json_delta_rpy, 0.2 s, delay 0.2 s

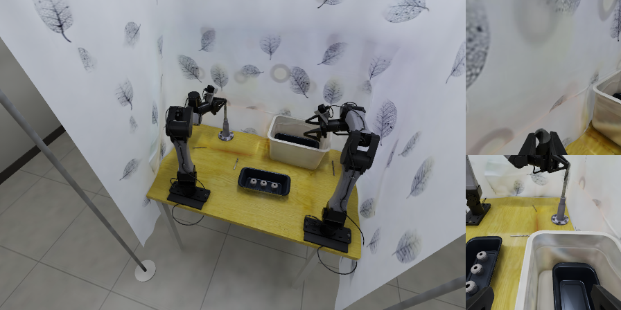R 366 -151 264, 0 94 -34, 100 1 1, 92. L 451 303 262, 76 -64 0, -64 -76 1, 15. Camera -570 -74 998, 65 21 -73, 31 -95 0

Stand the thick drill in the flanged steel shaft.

{"left": {"position": {"x": 0.0, "y": 0.0, "z": -2.6}, "grip": 0.00}}
